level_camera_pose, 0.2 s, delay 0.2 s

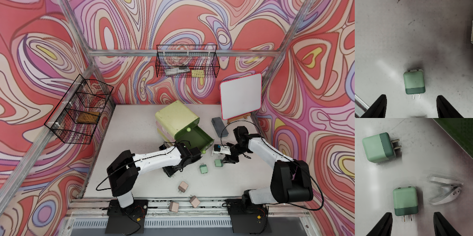R 267 811 373, -43 90 6, 9 -2 100, 49. L -41 787 309, -32 92 24, 76 9 65, 61. Camera 883, 0 77 64, 100 0 0
R567703343457590506509498600049 L490697327468592524576509565061

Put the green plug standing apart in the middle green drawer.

R569706341468595498500502600050 L493702325475594525572501570062
